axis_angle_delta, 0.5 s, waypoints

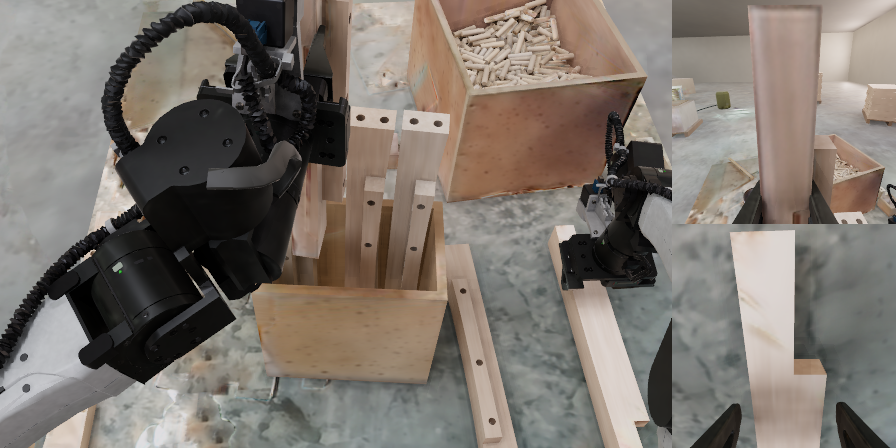R 478 -323 52, 15 3 -99, 13 -99 -1, 67. L 351 57 547, 99 -9 14, -9 -100 -1, 28. Camera -71 -8 882, 60 5 -80, 9 -100 0

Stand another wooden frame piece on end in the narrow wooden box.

right position: 0.5 0.1 -1.5; rotation: -0.17 -0.98 -0.04 1.4; gripper: 6.8
left position: 2.1 -1.1 -1.3; rotation: -0.57 -0.68 0.45 2.4; gripper: 0.0
